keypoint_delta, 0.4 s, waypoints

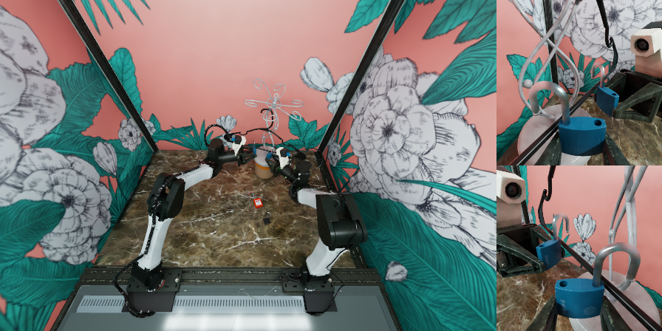R 111 579 527, -64 1 77, 77 2 64, 37. L 30 572 555, 98 0 19, 19 -1 -98, 37. Camera 799, 1 77 64, 100 -1 0

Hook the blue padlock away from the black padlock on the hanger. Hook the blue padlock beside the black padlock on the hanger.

R502515508525505521467505474 L501516507492506537507506464
